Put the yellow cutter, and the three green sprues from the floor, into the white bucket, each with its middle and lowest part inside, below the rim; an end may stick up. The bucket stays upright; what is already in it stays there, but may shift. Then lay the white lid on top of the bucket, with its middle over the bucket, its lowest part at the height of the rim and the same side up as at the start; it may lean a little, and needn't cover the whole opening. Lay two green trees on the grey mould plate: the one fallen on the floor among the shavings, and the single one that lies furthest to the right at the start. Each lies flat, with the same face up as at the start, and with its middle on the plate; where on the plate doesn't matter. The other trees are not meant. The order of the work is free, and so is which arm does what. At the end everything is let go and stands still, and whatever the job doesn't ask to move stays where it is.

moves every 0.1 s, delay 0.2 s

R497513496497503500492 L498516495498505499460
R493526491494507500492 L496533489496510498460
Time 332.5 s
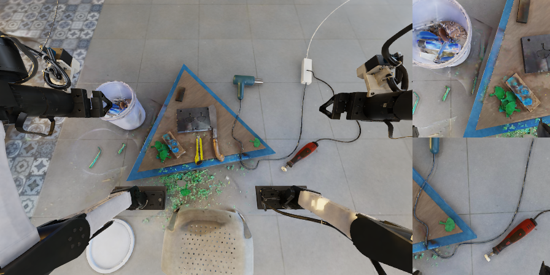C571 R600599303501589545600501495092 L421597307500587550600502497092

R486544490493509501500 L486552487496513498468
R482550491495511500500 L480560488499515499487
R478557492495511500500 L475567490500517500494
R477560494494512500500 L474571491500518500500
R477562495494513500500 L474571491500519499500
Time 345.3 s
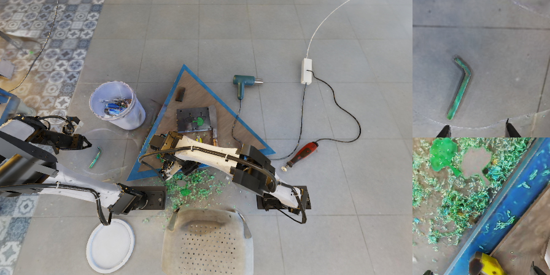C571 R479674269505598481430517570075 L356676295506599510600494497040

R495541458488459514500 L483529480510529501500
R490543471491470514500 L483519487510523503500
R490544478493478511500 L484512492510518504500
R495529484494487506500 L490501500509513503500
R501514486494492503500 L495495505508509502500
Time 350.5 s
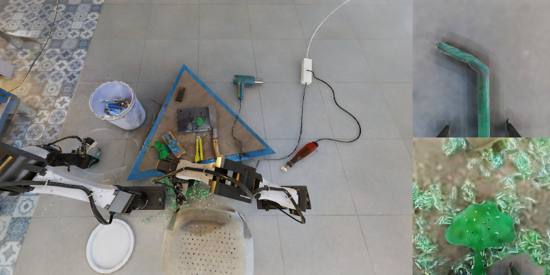C571 R474703250499595469401502511040 L348704286510598518592498461040

R503503501
R503503501
R503503501501500499460 L500499500501500500460
R502502501501500499460 L500499500501500500460
R504502500501500499485 L500499500501500500485
R503502501501500499490 L500499500501500500491
R504502501501500499490 L500499500501500500491
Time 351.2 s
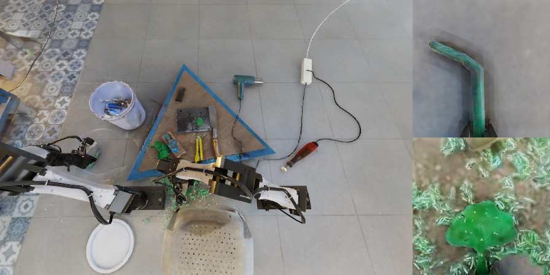C571 R474703250498595469401502511010 L348704286510598518592498461011

R504502501501500499490 L501499500501500500491
R501494502501501500490 L497487501502499502491
R499485503501501501490 L493474502502499503490
R498470512503507500490 L497451513503498504490
R496455521504514501490 L497428524505497506490
R494438535506522500490 L500413539506497508490
R488422547507529503490 L506409547506497507490
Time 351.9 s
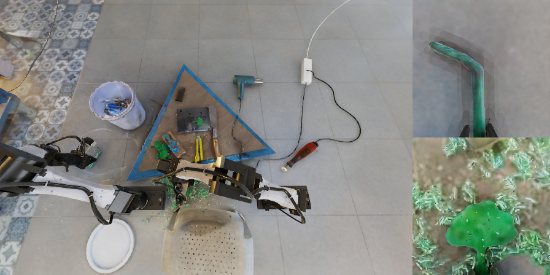C571 R475703251500595470401504512010 L350699285512598517592495462011

R482413558508535506490 L512412549506496505490
R480410563509538508490 L515414548506495504490
R487420564508541505490 L517416549506494504490
R494431564507544503490 L519417550505494503491
R497451568506548503490 L526426555505493502490
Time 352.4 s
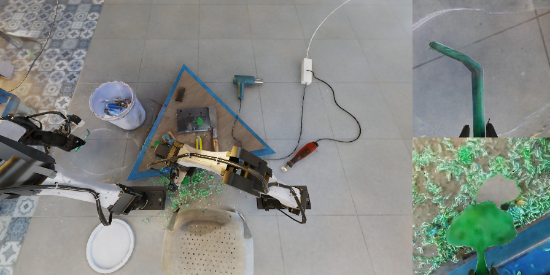C571 R477685267499597477411510545010 L356667302510598519592498461011

R498465570506550504490 L532435559504492502490
R498476572505552505490 L540455564503492500490
R497486572504552506490 L544473568501492499490
R496495573502552507490 L545505562497492496490
R499502572500552507490 L546525556495493495490
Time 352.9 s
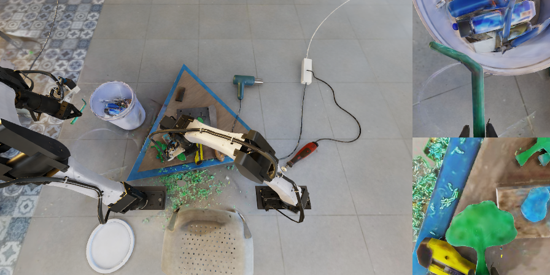C571 R478677293489599488451505587010 L370641326508597523593501463011

R499504570499550508490 L536548539494493497490
R498501568500547510490 L528563526494494498490
R496499554500536510490 L513568515497495500490
R497497541501526509490 L505572508497496501490
R495495527501516507490 L499556506499497502490
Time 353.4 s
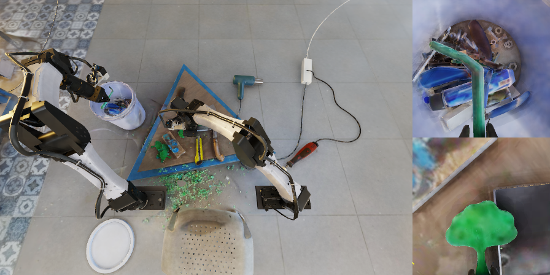C571 R479685319479598500508502600010 L387655347512597521593496464011

R496497518501510505490 L499539506500497502490
R498495513501507504490 L500521503
R500495511501505503490 L501511500
R502495509500505502490 L502508498
R503495509500504502490 L502508498
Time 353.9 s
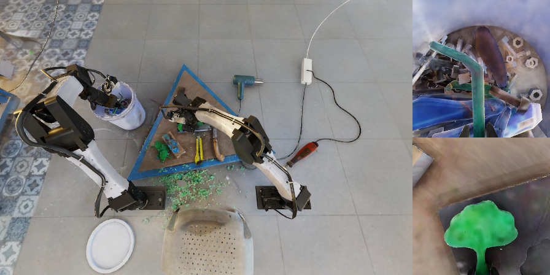C571 R477687325474596505522501598010 L387672351510596524594498467011

R503495508500504502490 L502508498
R503495508500504502490 L502508498
R504495507499503501490 L502507497
R503495504 L501505498
R500495502 L499502499
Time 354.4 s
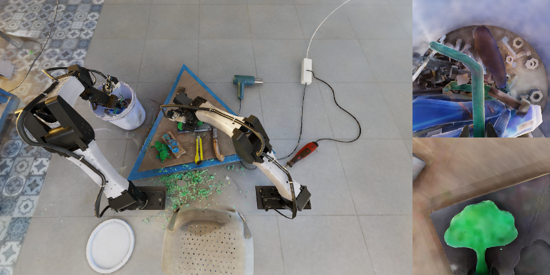C571 R477687327473596506525501597010 L387673351510597523594498467011

R499495500
R498495500
R498495501
R497495501
R496496502
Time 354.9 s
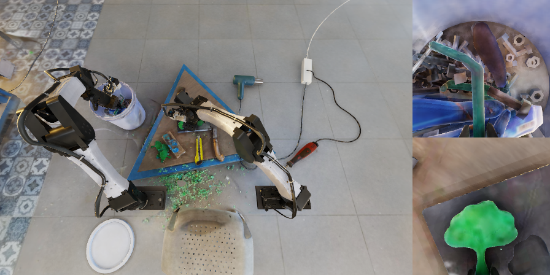C571 R478687327473596505526502597010 L387674350509597522595498468011

R497497501
R498498500
hold
hold
hold
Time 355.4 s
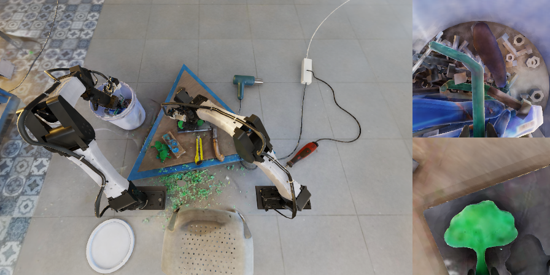C571 R477685328473596506526501597010 L387674350509597522595498468011

R499500499500500500518 L500500500501500500518
R499500499500500500518 L500500500501500500518
R497488502502500502514 L502481499503501500514
R495477504503500503500 L503461499505502500500
R509454500501505501500 L509433489507503497500
R522430496500510499500 L513406483510504496500
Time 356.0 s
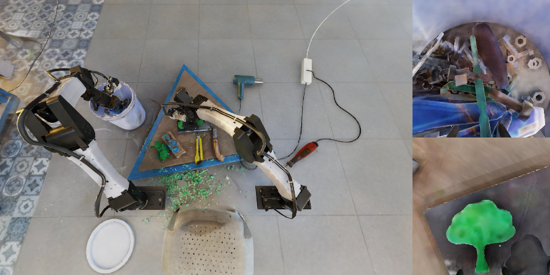C571 R477685328473596506526502597027 L388674350510597522595498468028

R546429493500518499500 L522400466513506493500
R565437494502525499500 L529411448512507491500
R580457493502530498500 L535450427507508487500
R585474492501532496500 L538483419504508485500
R586483489501532496500 L536522424501507485500
